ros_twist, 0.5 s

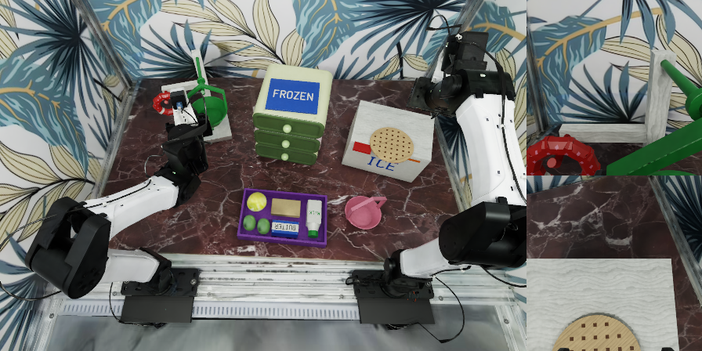R 388 -369 287, 61 -19 -77, -30 -95 -1, 50. L 391 228 273, 97 25 2, 25 -97 0, 6. Camera -127 11 844, 48 3 -88, 1 -100 -2

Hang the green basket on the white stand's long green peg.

right_twist: {linear: {x: 0.000, y: 0.000, z: 0.000}, angular: {x: 0.00, y: 0.00, z: 0.00}}
right_gripper: {position: 0.050}
left_twist: {linear: {x: 0.001, y: 0.000, z: -0.001}, angular: {x: 0.00, y: 0.00, z: 0.00}}
left_gripper: {position: 0.000}
